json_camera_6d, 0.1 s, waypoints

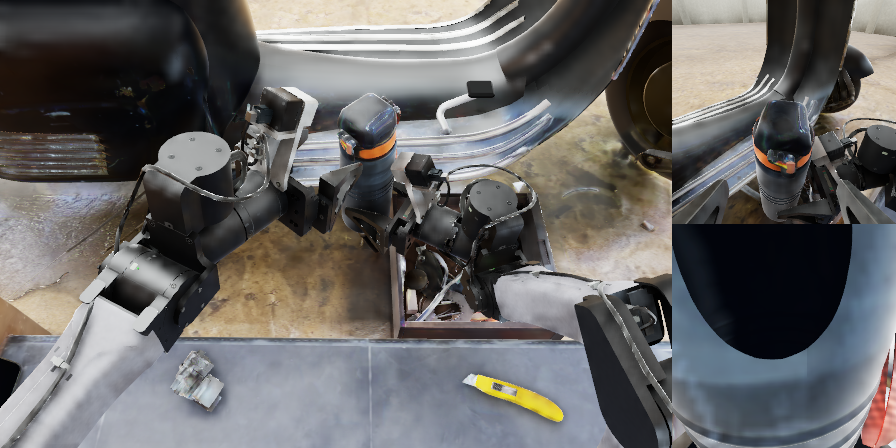R 46 -44 749, -85 -41 32, 52 -72 46, 76. L -12 -78 581, 66 -52 55, 75 53 -39, 79. Camera 807, -2 -53 -85
{"right": {"position": [0.046, -0.044, 0.749], "rotation": [-0.043, -0.554, -0.831, 0.519, -0.723, 0.455], "gripper": 0.076}, "left": {"position": [-0.012, -0.078, 0.581], "rotation": [0.093, -0.669, -0.737, 0.750, 0.534, -0.391], "gripper": 0.079}}

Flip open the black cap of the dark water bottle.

{"right": {"position": [0.047, -0.042, 0.753], "rotation": [-0.050, -0.564, -0.824, 0.525, -0.717, 0.459], "gripper": 0.034}, "left": {"position": [-0.013, -0.085, 0.572], "rotation": [0.095, -0.644, -0.759, 0.753, 0.545, -0.368], "gripper": 0.078}}
